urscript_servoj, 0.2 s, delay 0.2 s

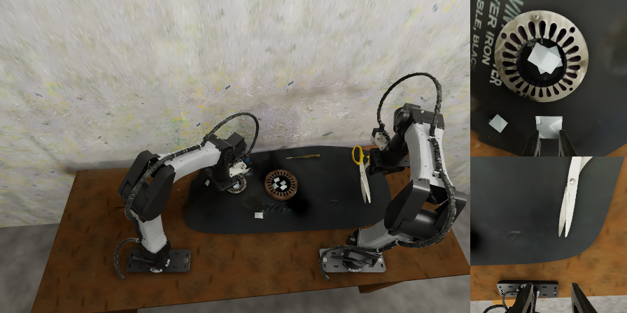R joints -19 85 79 -85 0 -19, 230 -389 177, 0 1 -100, 0 -100 -1, 37. L joints -40 102 70 -58 0 18, 242 107 59, 1 -1 -100, -85 -53 0, 19. Camera -200 49 929, 55 1 -84, 0 -100 -2
servoj([-0.3304, 1.4796, 1.3847, -1.4823, -0.0058, -0.3346]) # right
rq_move(153) # right
servoj([-0.6935, 1.7756, 1.2239, -1.0098, 0.0017, 0.3159]) # left
rq_move(203) # left

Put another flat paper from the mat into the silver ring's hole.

rq_move(152) # right
servoj([-0.7169, 1.9884, 1.4424, -1.0303, 0.0065, 0.4845]) # left
rq_move(206) # left
